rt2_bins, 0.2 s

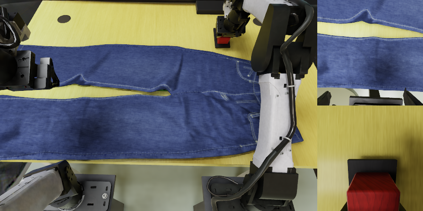R 597 -245 37, 45 0 -89, 1 -100 1, 43. L 201 282 223, 37 0 -93, 7 -100 3, 91. Camera -55 3 558, 52 1 -86, 2 -100 0

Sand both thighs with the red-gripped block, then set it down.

0 128 128 130 128 128 128 255 128 132 131 129 127 125 0
